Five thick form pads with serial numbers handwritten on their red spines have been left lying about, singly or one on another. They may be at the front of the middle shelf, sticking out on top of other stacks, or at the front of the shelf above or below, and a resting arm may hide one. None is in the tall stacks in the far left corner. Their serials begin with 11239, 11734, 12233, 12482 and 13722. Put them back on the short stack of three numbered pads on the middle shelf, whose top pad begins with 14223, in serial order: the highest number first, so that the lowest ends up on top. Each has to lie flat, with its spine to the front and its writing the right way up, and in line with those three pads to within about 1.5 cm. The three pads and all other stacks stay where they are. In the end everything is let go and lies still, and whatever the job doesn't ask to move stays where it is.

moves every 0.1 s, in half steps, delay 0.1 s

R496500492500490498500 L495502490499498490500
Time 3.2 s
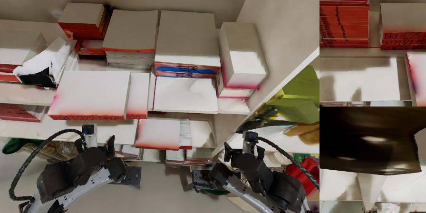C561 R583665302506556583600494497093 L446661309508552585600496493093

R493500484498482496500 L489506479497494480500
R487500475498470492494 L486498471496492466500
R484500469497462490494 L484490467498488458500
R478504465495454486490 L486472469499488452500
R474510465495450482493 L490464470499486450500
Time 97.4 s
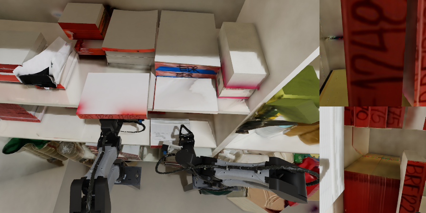C561 R532692326487528595494404527083 L465675360524513596497599487033

R516494495 L504466502516502499490
R512494497 L504466502516502499490
R508494500 L502464502516502499490
R504496500 L502464502516502499490
R504494500 L502464502516502499490
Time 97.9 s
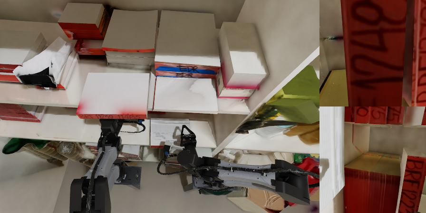C561 R534692325487528595493404527083 L466675360525514596497599487033

R504494500 L502464502516500501490
R502494500 L500464504516500501490
R502494502 L498464504516498501490
R502496502 L498464504516498501490
R502496502 L498464504516498501490
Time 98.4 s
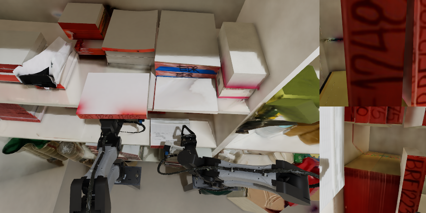C561 R534691325487528595494404527083 L466675360525514596497599487033

L498464504516498501490
L498464504516498501490
L498466504516498501490
L498464504516500501490
L498464502516500501490
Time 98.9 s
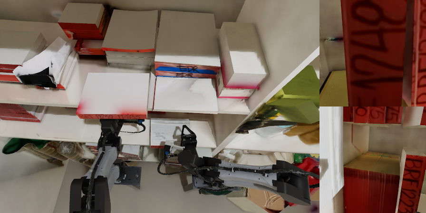C561 R534691325487528595494404527083 L466675360525514596497599487033

L498466502516500501490
L498488502510500501490
L498510500506500502490
L500536496494500502490
L500552492486500503490
L497556488484500505490
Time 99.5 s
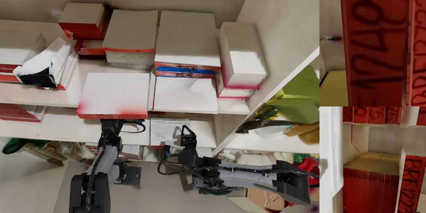C561 R534691325487527595494404527083 L466677360525514596498599486033

L495568486478500507490
L497578482474500507490
L499584480472500509490
L499584480472500509490
L497584482472500509490
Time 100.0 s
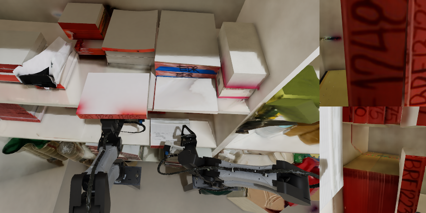C561 R534691325487527595494404527083 L466677360525514596500599485033

L497582482473500511490
L497582482473500511490
L497582482473500511490
L495582482473500511490
L497576484479500511519
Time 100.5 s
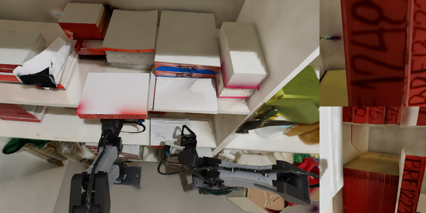C561 R534691325487527595494404527083 L466677360525514596500599486033

L497568488482500509519
L500552494492502506540
L500510506510500501528
L500518502504502500516
L502538494492502500500
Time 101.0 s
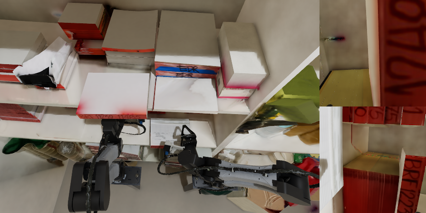C561 R534691325487527595494404527083 L466677361524506597497600494077

L501544490486500501500
L501546490482502499500
L502548492482500499500
L500548494480500499500
L502546494480502499500
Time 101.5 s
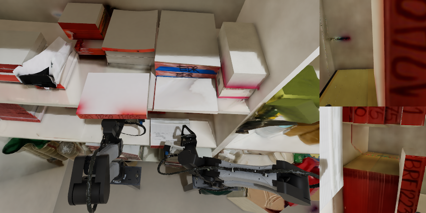C561 R534691325487527595494404527083 L466677361525504597497600496077

L500546494480500499500
L502546494480502499500
L500542494482500499500
L500532496486500501500
L500522498490500501500
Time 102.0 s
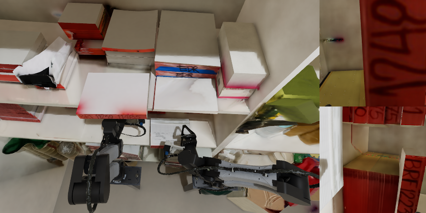C561 R534691325487527595494404527083 L466681360525510596498600490077

L498512500
L498504500
hold
hold
L500494502
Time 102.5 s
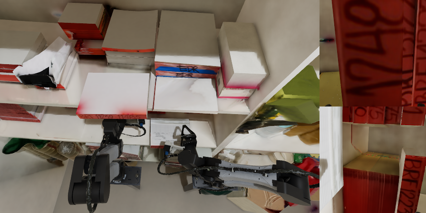C561 R534691325487527595494404527083 L466683360525513596498599487077

L500494502
L500494502
L500494502
L500494502
L500494502
L500494502
L500494502
L500496500
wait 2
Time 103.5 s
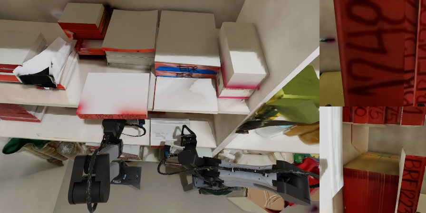C561 R534691325487527595494404527083 L466683360525513596497599488077

hold
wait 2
L506496496496494494500
L512494493491490490500
L521496485483482485500
L521508481473476479500
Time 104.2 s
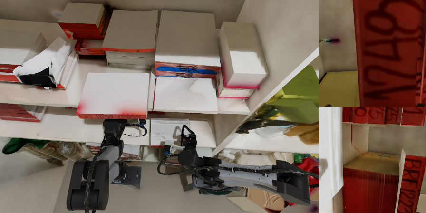C561 R534691325487527595494404527083 L469680358525511596499599489077

L523518477465468476500
L519526475459462476500
L521536473459460478500
L513536473463460482500
L501532478471462486500
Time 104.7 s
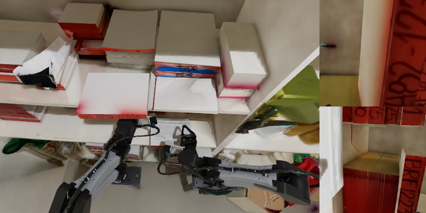C561 R534691325487527595494404527083 L480678353520521596512596477077

L495522484481466489500
L495510490491472490500
L502498494498478492500
L504490498502482492500
L506484500504486492500
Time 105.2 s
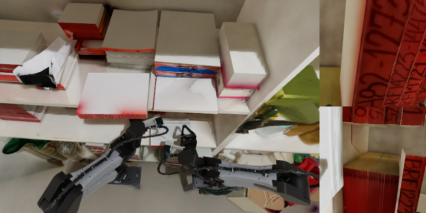C561 R534691325487527595494404527083 L484683350509530595519593469077

L506482500506488492500
L506480502505490490500
L504478504503478446500
L500478504501466400500
L500478504499456364500
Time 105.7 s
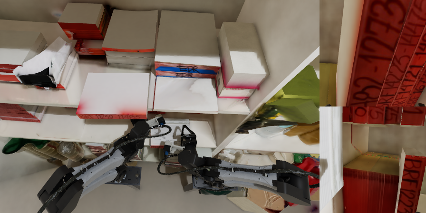C561 R534691325487527595494404527083 L485684349506531595536588469077

L502478504498452344500
L502478504497452336500
L502480504497450332500
L500484504497460368500
L500488502497472406500
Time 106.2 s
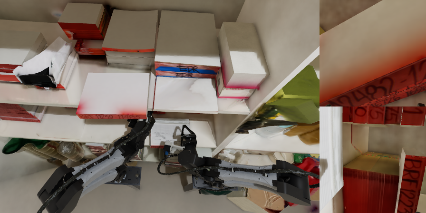C561 R534691325487527595494404527083 L484684349506530595596524487077

L500488502499482444500
L500488502500490468500
L500490502501494482500
L500490502501496490500
L502490502502498492500
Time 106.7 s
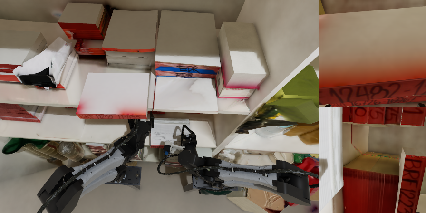C561 R534691325487527595494404527083 L484683349506530595600503493077

L502490502502498494500
L502490502
L502490502
L500494500
hold
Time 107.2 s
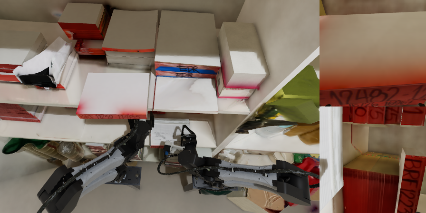C561 R534691325487527595494404527083 L484682350506529596600499494077

hold
L496504500
L498504500
L498504500
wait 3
L501496518502500502500
L504488538504502500500
L505474552508500496500
